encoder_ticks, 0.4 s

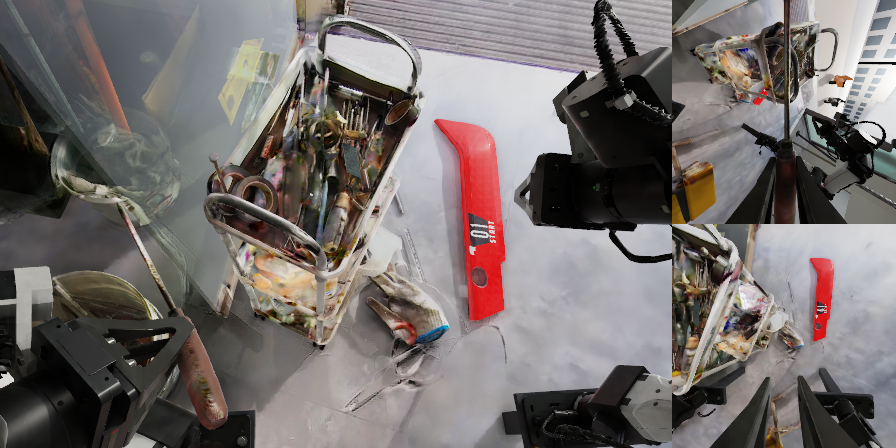R joints 41 77 94 -83 10 43, 227 -146 588, 43 13 -89, -4 -99 -17, 27. L joints -25 41 94 -92 16 -80, 73 213 674, 56 -57 -60, 45 -40 80, 20. Camera 0 106 1044, 41 -6 -91, -6 -100 4
2510,2919,3122,1099,2166,2538,27,1760,2511,3115,1007,2231,1136,20

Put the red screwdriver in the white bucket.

2510,2919,3122,1099,2166,2538,28,2021,2459,2864,1017,2348,1066,9
